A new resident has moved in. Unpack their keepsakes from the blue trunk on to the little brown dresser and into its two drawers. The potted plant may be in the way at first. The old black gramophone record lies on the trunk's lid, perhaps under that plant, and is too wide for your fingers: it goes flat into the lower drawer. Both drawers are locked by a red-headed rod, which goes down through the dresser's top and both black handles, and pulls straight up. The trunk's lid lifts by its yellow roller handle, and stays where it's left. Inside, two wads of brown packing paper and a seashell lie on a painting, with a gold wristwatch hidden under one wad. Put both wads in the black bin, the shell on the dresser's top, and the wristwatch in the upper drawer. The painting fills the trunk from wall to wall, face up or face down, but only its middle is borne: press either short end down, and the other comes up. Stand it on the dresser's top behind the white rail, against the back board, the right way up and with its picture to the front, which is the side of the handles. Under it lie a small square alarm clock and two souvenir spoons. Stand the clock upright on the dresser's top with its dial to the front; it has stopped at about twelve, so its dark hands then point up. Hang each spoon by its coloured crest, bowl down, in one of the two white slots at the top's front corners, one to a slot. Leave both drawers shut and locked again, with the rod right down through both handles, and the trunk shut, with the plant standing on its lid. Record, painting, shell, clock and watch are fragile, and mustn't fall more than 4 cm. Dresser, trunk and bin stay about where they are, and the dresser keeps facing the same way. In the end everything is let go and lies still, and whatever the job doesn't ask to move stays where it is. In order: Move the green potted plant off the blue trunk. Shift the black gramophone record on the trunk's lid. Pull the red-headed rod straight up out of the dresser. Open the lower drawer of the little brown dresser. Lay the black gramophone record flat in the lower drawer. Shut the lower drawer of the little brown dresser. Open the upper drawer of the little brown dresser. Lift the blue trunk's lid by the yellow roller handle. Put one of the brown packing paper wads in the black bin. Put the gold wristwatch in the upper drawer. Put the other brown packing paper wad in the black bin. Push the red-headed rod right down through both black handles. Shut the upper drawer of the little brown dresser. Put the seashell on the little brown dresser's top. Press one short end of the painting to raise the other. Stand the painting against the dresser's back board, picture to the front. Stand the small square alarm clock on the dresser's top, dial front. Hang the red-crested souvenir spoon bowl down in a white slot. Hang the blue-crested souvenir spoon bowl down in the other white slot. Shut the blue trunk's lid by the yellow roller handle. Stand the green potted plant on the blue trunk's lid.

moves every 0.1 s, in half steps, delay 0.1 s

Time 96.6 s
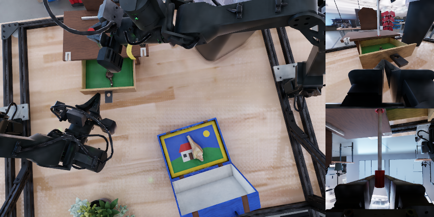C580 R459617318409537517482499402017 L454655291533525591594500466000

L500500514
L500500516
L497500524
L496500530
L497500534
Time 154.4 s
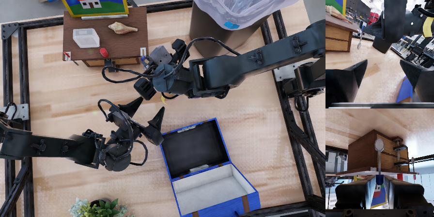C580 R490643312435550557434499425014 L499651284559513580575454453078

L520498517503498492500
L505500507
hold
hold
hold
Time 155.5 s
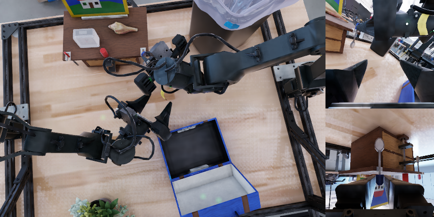C580 R490643315435550557434499425014 L501651286558510581574452452078

R495498503
R495500505
R497500506
R499498506
R499496506
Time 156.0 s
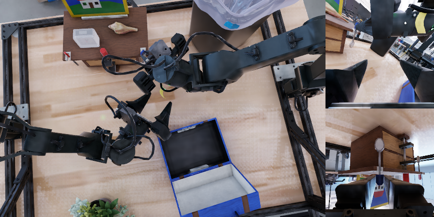C580 R490643316435550557433499425014 L501651286558510581574452452078

R501498508
R501498506
hold
hold
hold
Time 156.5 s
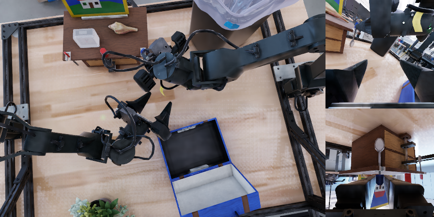C580 R490643317435550557434499425014 L501651286558510581574452452078

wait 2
R499500504
R499502508
R499506508
R499510506
R501508504500500500516
R500502500500500500516
R500500500500500500511
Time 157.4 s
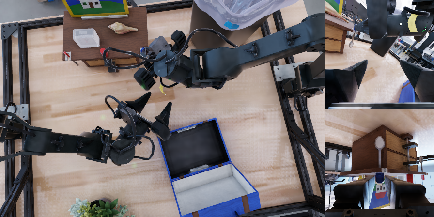C580 R490644319435550557434499425028 L501651286558510581574452452078

hold
hold
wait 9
L499500496504514503500
L495500491507526505500
R516490484 L492496483513544510500
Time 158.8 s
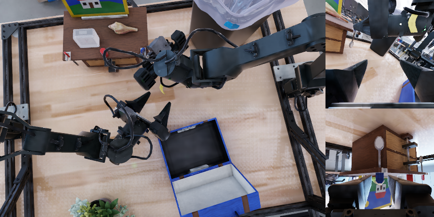C580 R490644319435550557434499425029 L501651285565509576570454445078

R531482466498498498500 L489494478516556512500
R542476433497492495500 L482492473522564513500
R547482412495486491500 L478490471522566513500
R553478394493480491500 L473490466524566514500
R554474386493476491500 L473488464524566514500
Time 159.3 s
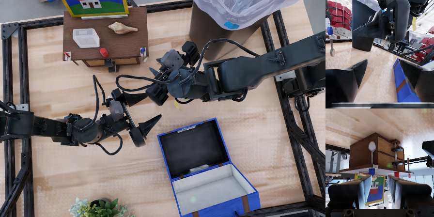C580 R500639301432555549441500419029 L496649279593510534535472411078

R555470383493474489500 L467488459524566514500
R555468381491474489500 L464488455523566511500
R555466385491474489500 L459492450520568513500
R555464385491472491500 L457496447520568513500
R555462383493470491500 L452500441520570513500
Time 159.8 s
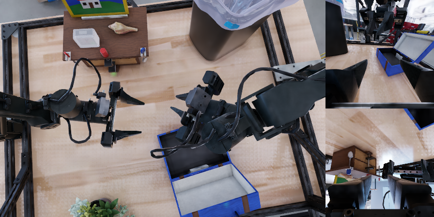C580 R514630272429564530460498408029 L487646268596519479481490402078

R555464385493470491500 L449504434519570511500
R553462382493468491505 L446510428515570510500
R553464382493468489505 L442514423511570510500
R553464382495466489500 L441522417507572507500
R555468383495466489500 L440532413503572505500
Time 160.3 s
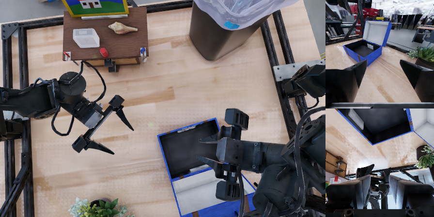C580 R527621242430571506487495401033 L473649249565530431428496430078

R555472381497464490500 L440544407498572500500
R556476379501462490500 L441552403494572497500
R552486388503462490500 L448554408491564493500
R546494400505462491500 L455554417489556490500
R535504426507470491500 L468542439489540492500
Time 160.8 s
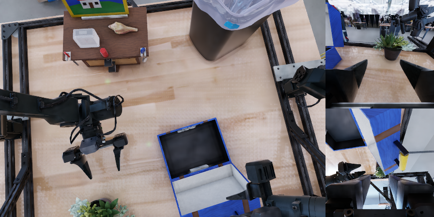C580 R540617214438577485519496402033 L460661226518524405402498481078

R526510447507478493500 L480530457491526493500
R512510475505490497500 L493514481494512497500
R503502492 L499504494
hold
hold
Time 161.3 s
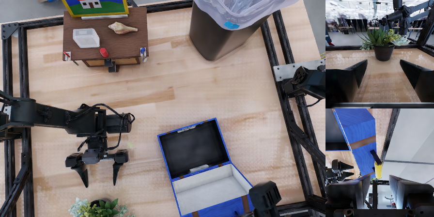C580 R544618207442580482528498404033 L457665221507520402400500493078

hold
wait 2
R488516496
R475532492
R469542490
R473540490
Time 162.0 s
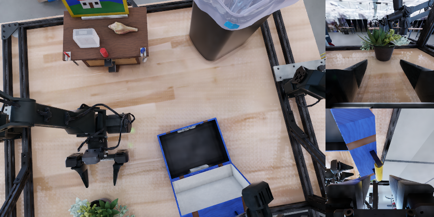C580 R540623206442579482528499404033 L457665221507520402400499493078

R485522494502498500492
R496506497500500500492
R500498498500500500484
R500500500500500500484
R500500500500500500486
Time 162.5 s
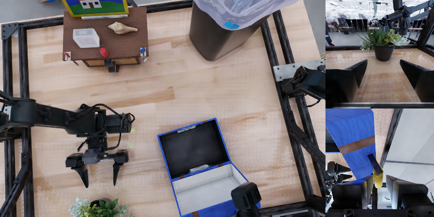C580 R538626205442580482528499404015 L457665221507520402400499493078

R500502500500500500492
R500500500500500500494
R500500500500500500494
hold
hold
